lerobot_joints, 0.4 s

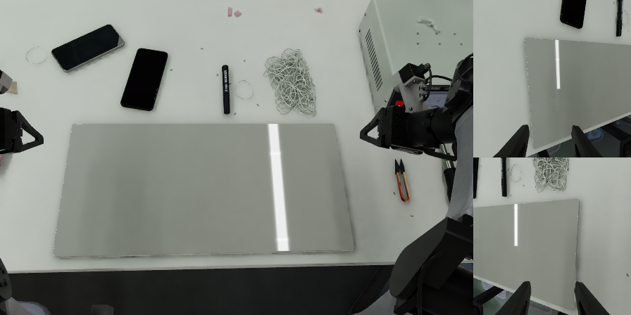R joints -25 102 97 -74 -28 -20, 367 -310 188, 35 38 -86, 3 -92 -39, 44. L joints 26 104 98 -77 31 24, 360 313 181, 30 -41 -86, -5 -91 42, 45. Camera -2 2 856, 44 -7 -90, -3 -100 6
{"right_j1.pos": -25.1, "right_j2.pos": 102.2, "right_j3.pos": 97.0, "right_j4.pos": -74.2, "right_j5.pos": -28.3, "right_j6.pos": -20.3, "right_grip.pos": 48, "left_j1.pos": 26.3, "left_j2.pos": 103.9, "left_j3.pos": 98.1, "left_j4.pos": -77.2, "left_j5.pos": 31.0, "left_j6.pos": 23.5, "left_grip.pos": 49}

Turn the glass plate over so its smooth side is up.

{"right_j1.pos": -24.9, "right_j2.pos": 100.9, "right_j3.pos": 96.9, "right_j4.pos": -74.4, "right_j5.pos": -26.6, "right_j6.pos": -21.9, "right_grip.pos": 48, "left_j1.pos": 25.8, "left_j2.pos": 101.5, "left_j3.pos": 97.9, "left_j4.pos": -75.7, "left_j5.pos": 29.0, "left_j6.pos": 22.6, "left_grip.pos": 49}
